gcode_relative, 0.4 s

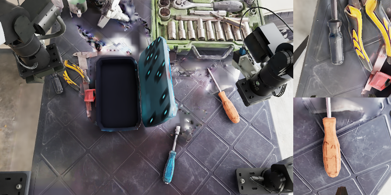R 221 -320 98, 1 -4 -100, 32 -95 4, 0. L 288 227 100, -3 -5 -100, 37 -93 4, 52. Camera -2 0 704, 35 -6 -94, -2 -100 5

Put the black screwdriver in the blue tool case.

T1 G91 G1 X-0.3 Y0.3 Z0.0 A0.0 B-0.2 C-0.2 S0.0
T2 G91 G1 X-0.8 Y0.2 Z-0.7 A0.1 B0.1 C0.0 S52.1
